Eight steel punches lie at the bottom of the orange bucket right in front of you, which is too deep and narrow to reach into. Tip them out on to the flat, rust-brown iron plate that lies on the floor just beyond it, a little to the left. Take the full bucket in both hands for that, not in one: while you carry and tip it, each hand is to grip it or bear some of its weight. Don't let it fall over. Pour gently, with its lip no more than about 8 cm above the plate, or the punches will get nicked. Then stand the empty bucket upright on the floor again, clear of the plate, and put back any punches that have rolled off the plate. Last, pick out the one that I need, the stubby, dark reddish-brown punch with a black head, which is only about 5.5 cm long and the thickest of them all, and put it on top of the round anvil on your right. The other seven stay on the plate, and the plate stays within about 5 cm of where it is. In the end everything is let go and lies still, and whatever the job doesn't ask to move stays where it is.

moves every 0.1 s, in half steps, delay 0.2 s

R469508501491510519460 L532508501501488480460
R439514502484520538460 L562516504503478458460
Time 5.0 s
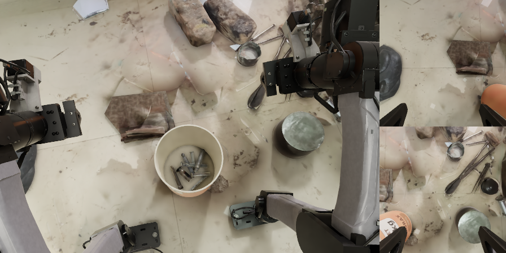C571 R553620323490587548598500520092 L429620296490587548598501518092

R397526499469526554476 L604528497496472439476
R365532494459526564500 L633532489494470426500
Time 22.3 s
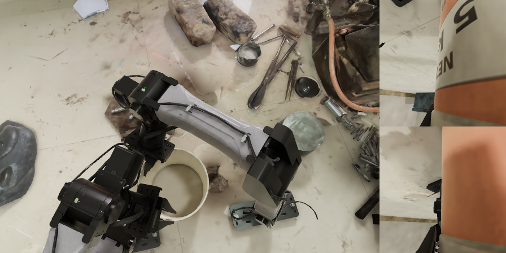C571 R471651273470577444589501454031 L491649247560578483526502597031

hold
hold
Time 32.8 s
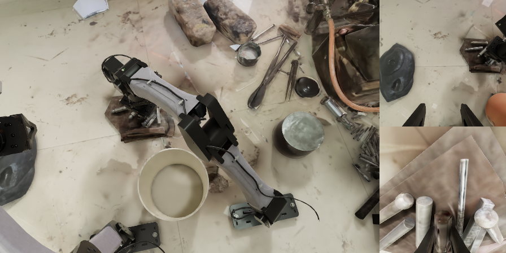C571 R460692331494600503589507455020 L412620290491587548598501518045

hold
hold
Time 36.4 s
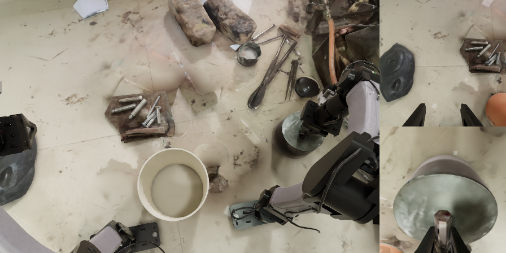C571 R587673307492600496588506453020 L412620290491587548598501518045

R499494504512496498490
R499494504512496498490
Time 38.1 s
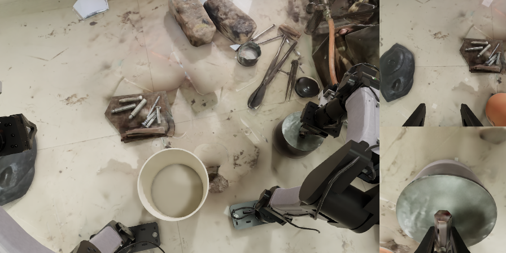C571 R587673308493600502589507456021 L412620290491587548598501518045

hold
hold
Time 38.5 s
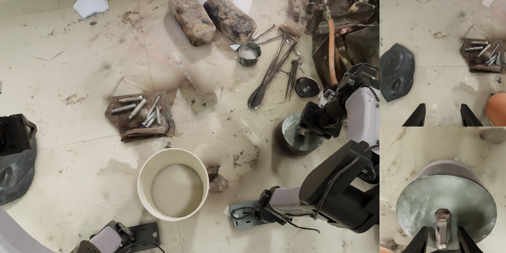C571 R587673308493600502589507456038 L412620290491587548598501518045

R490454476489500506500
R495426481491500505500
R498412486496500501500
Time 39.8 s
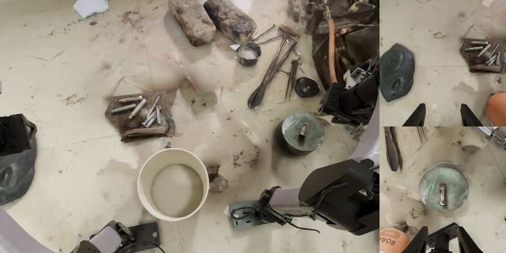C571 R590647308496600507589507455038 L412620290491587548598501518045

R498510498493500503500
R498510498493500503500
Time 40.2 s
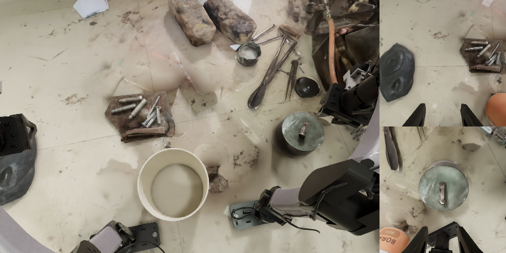C571 R590647308495600506589507455038 L412620290491587548598501518045

R500508500
R500508500
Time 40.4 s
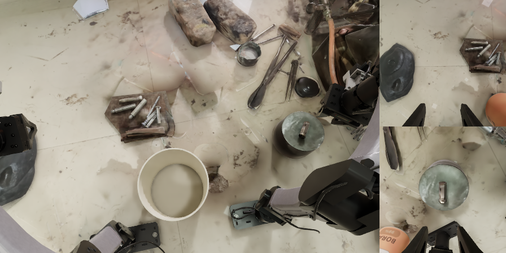C571 R589647307495600506589507455038 L412620290491587548598501518045

R500504500
hold
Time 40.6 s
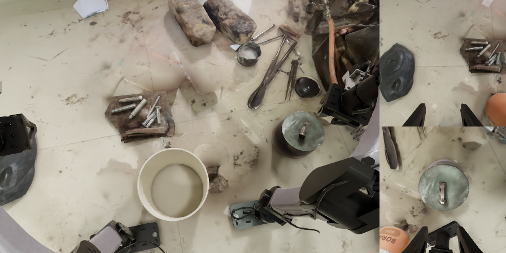C571 R590647307495600505589507455038 L412620290491587548598501518045

hold
hold
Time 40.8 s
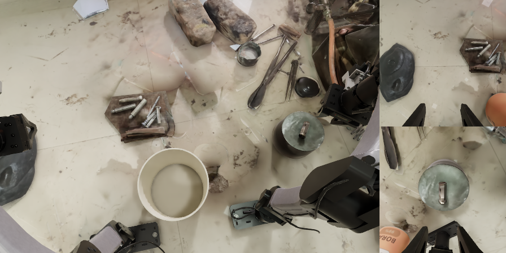C571 R590647308494600504589507455038 L412620290491587548598501518045

hold
hold
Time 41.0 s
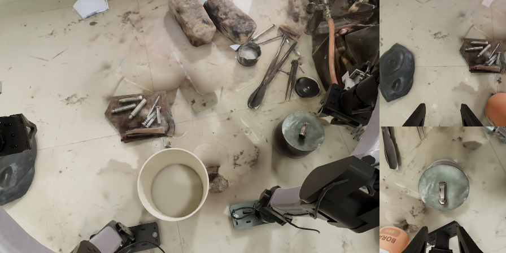C571 R590647308494600504589507455038 L412620290491587548598501518045

hold
hold
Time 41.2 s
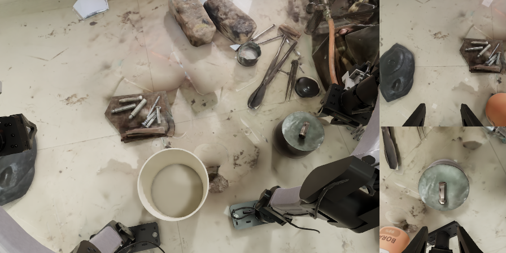C571 R590648308494600504589507455038 L412620290491587548598501518045

hold
hold
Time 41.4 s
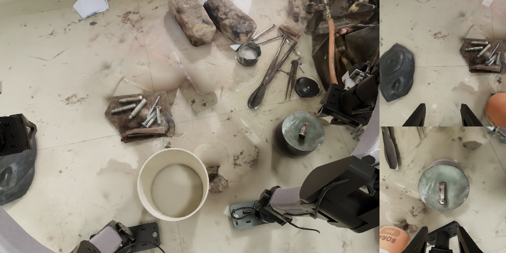C571 R590648308494600504589507455038 L412620290491587548598501518045

hold
hold
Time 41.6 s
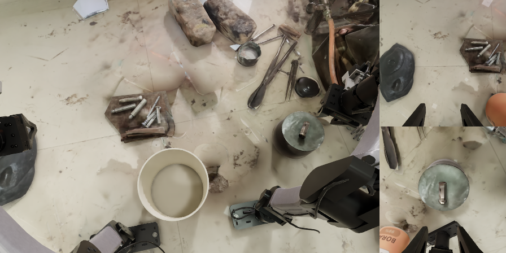C571 R590648308494600504589507455038 L412620290491587548598501518045

hold
hold
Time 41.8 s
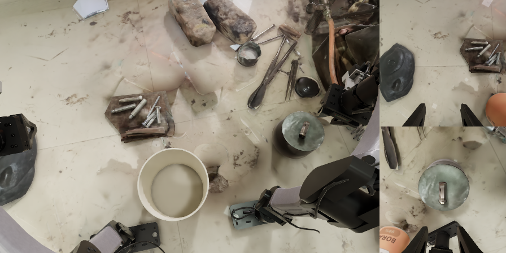C571 R590648308494600504589507455038 L412620290491587548598501518045

done
